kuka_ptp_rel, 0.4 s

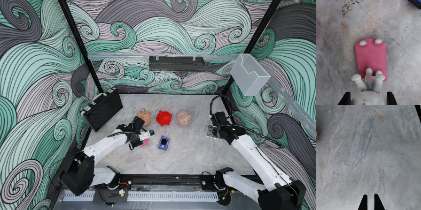R joints 16 59 52 -56 20 25, 245 -293 173, 51 -22 -84, -26 -96 9, 7. L joints -30 73 45 -44 -3 39, 226 176 81, 30 -11 -95, -90 -36 -24, 41. Camera -149 66 868, 66 -1 -75, 0 -100 2

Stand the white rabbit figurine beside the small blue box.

R: GRIP(6.0)
L: PTP_REL {A1 0.09, A2 0.48, A3 -1.09, A4 1.54, A5 -0.13, A6 0.18}
L: GRIP(0.0)
